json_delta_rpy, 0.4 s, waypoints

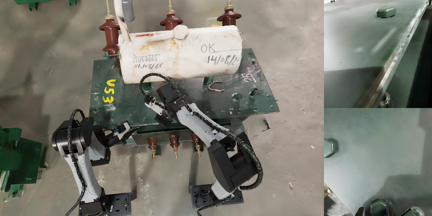R 336 -34 14, 18 31 -93, 76 -65 -7, 24. L 329 101 -67, 46 -86 -21, -89 -45 -11, 17. Camera 58 -22 803, 38 -2 -92, -10 -100 -1

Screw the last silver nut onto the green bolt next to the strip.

{"right": {"position": {"x": 3.7, "y": 0.2, "z": 0.2}, "rotation": {"roll": -0.6, "pitch": 0.7, "yaw": 0.2}}, "left": {"position": {"x": 0.1, "y": 0.2, "z": -1.0}, "rotation": {"roll": -0.4, "pitch": 0.6, "yaw": 0.3}, "grip": 0.19}}
